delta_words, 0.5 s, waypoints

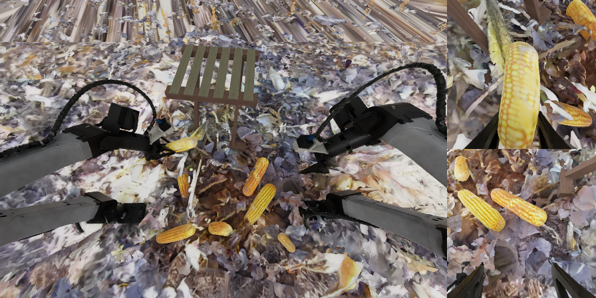R 263 474 186, -56 82 -10, -3 11 99, 78. L -202 522 255, 64 75 19, 45 -17 -88, 43. Camera 621, 1 90 44, 100 -1 0

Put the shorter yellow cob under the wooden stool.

R left 51 down 44 near 52 tipnear 1 ccw 26 tipleft 14 L left 67 up 7 away 107 tipaway 8 cw 12 tipright 8 close 43
